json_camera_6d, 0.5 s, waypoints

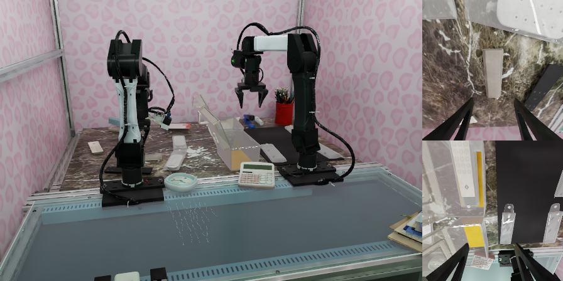R 161 -145 1438, 0 93 36, 99 -6 15, 74. L -266 -3 1363, 0 95 31, 12 31 -94, 65. Camera 520, 0 -95 -32
{"right": {"position": [0.161, -0.145, 1.438], "rotation": [-0.166, -0.358, 0.919, 0.986, -0.062, 0.155], "gripper": 0.074}, "left": {"position": [-0.266, -0.003, 1.363], "rotation": [0.993, -0.034, 0.114, 0.119, 0.313, -0.942], "gripper": 0.065}}

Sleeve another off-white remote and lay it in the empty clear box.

{"right": {"position": [0.258, -0.025, 1.336], "rotation": [-0.172, -0.309, 0.935, 0.985, -0.062, 0.161], "gripper": 0.074}, "left": {"position": [-0.266, -0.003, 1.363], "rotation": [0.993, -0.033, 0.115, 0.120, 0.312, -0.942], "gripper": 0.066}}
